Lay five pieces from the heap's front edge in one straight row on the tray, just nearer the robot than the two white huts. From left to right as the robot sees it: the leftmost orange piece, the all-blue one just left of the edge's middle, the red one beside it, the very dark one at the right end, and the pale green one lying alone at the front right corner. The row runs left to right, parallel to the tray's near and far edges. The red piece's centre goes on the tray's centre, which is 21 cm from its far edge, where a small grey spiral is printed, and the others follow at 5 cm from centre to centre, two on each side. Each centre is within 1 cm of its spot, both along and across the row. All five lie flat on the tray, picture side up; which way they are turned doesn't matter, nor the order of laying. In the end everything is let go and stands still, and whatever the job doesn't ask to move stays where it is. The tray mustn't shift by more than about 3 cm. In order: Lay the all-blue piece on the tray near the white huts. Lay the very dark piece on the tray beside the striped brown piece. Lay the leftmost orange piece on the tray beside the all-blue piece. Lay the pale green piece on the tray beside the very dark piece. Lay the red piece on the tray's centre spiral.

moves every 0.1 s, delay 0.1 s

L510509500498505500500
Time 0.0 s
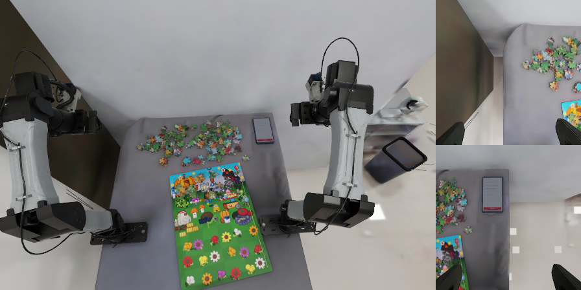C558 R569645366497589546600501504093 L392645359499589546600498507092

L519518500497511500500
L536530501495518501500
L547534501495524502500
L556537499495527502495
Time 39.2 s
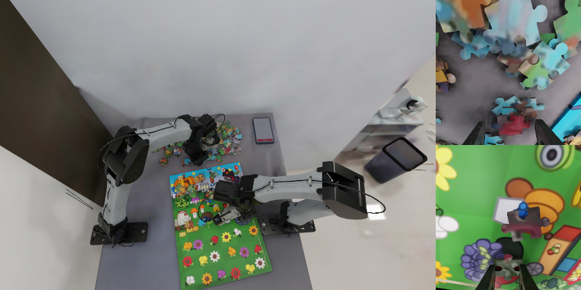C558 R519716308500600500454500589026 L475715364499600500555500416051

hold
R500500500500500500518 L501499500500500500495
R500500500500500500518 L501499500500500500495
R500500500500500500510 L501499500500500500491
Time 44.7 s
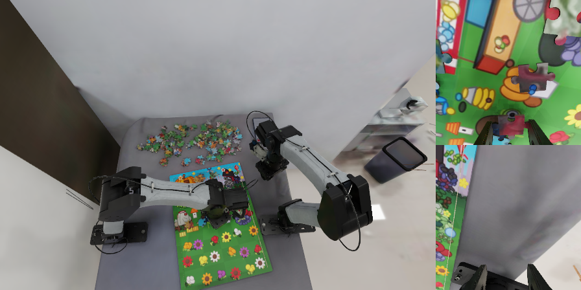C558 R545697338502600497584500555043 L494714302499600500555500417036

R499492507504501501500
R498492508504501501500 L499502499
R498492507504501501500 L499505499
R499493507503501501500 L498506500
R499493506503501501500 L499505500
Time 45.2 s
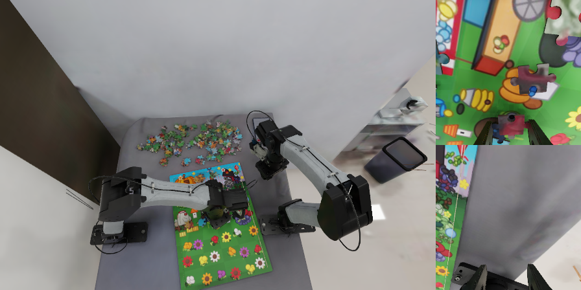C558 R545697338501600497584500555043 L494715302500600500555500417036

R499493506503501501500 L499504500
R499494506503501501500 L499504500
R499494506503501501500 L498503500
R498494506503501501500 L499503500
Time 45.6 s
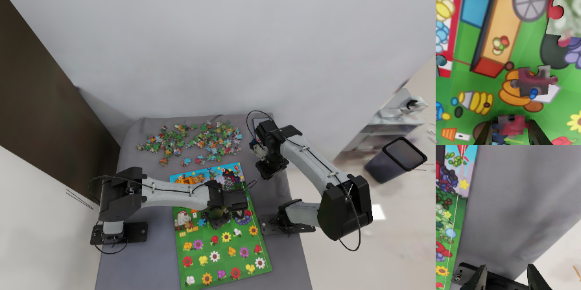C558 R545697338501600497584500555043 L494715302500600500555500417036

R498494506503501501500 L499502500
R499494506503501501500 L499502500
R499494506503501501500 L499501500500500500516
R499494506503501501500 L499501500500500500516
R498494506503501501500 L499501500500500501509
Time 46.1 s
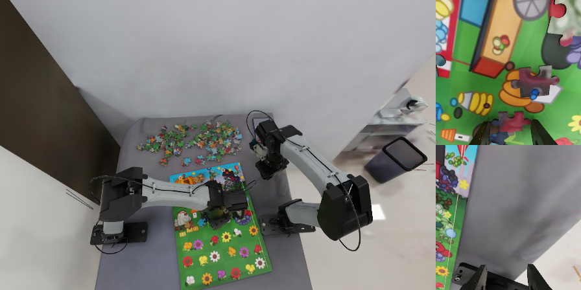C558 R545697338501600498584500555043 L494716302500600500555500417051

R498494506503501501500
R499494505
R499494505
R499494506
R499494505
R498494505
R499494505
R499494506
R499494505
R499494505
R499494505
R499494505
R498494505
R499494505
R499496504
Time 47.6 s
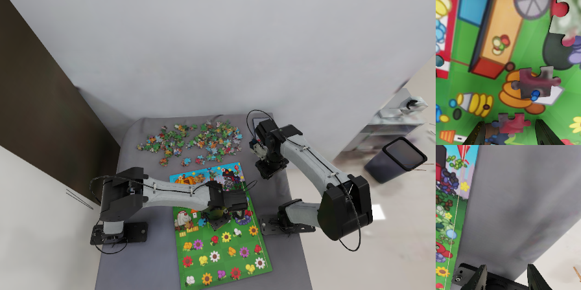C558 R544696339501600499584500555043 L494716302500600500555500417051

R499497503
R500497502
R500497502
R500497502
R500497502
R499497502
R500497502
R500498501
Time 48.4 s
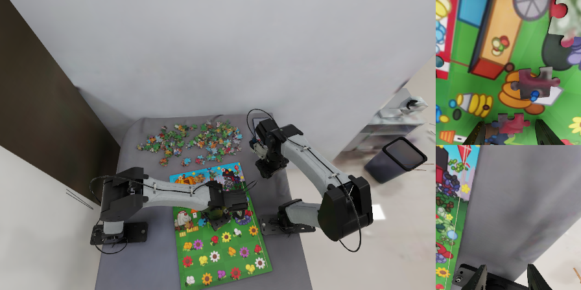C558 R544695340500600500584500555043 L494716302500600500555500417051

hold
hold
L510488501501500495500
L520476502501500492500
L512463505501500492500
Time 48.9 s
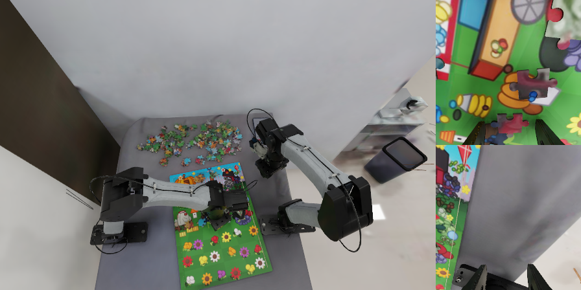C558 R544695340500600500584500554043 L497714302503600500555499417051

L499456506501500495500
L472457513501500498500
L459457520501500497500
L443467527501500498500
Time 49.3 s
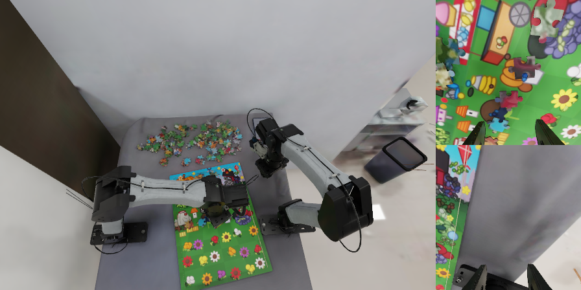C558 R544695340500600500584500554043 L492702304504600501556498417051

L431480528500501502500
L427490525500503504500
L427494523499504504500
L431493523500504502500
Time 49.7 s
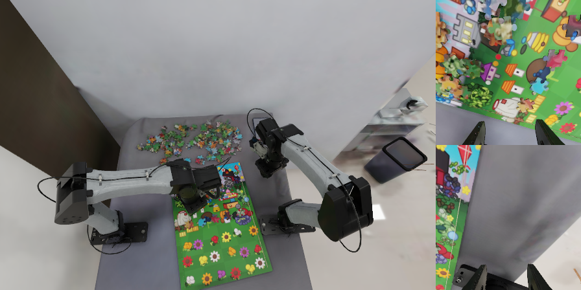C558 R544695340500600500584500554043 L470696312501600500558500419051

L434492524500505501500
L439493522501506500500
L443495520501506500500
L453499515500507501500
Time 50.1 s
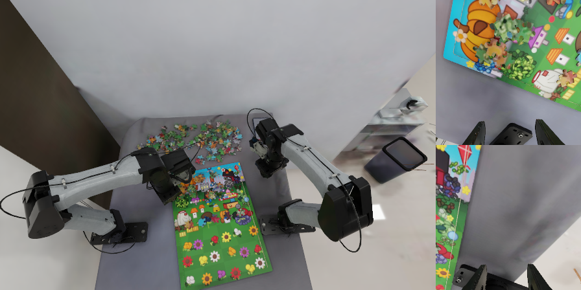C558 R544695340500600500584500554043 L450692320501600501560500420051

L461501512500507501500
L474503505500507501500
L484503499500506501500
L490504497500505501500
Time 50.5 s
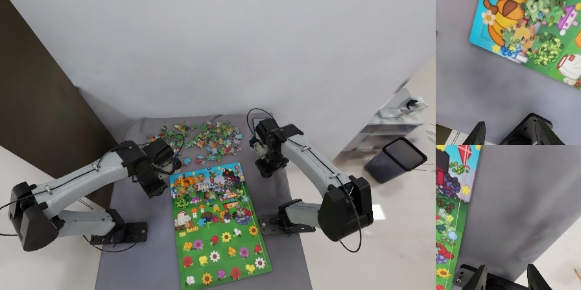C558 R544695340500600500584500554043 L442692324502600502557500418051

L491504497499503501500
L491504496
L491504496
L491504496
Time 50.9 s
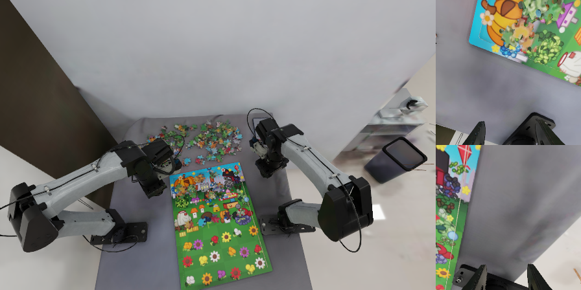C558 R544695340500600500584500554043 L442692324502600501556500417051

L491504496
L491504496
L491504496
L491504496
L494502497
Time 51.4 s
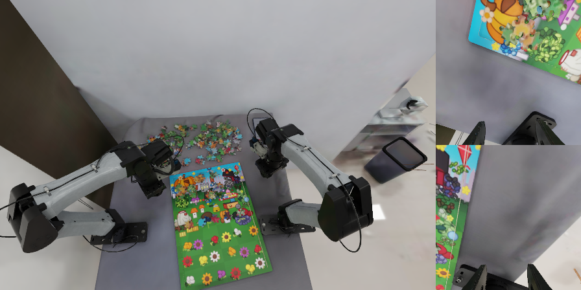C558 R544695340500600500584500554043 L441692323501600501555500417051

L497501498
hold
hold
hold
